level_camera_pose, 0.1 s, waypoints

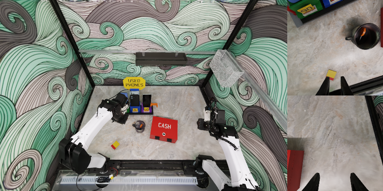R 396 718 353, 8 82 56, 99 0 -14, 49. L -136 714 369, 8 98 19, 93 -1 -36, 20. Camera 894, 1 77 64, 100 -1 0
R599680338508582556599500486049 L466678342508598519593499464020

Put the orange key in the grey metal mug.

R599680338508582557599500486050 L453676340511596525593499464020
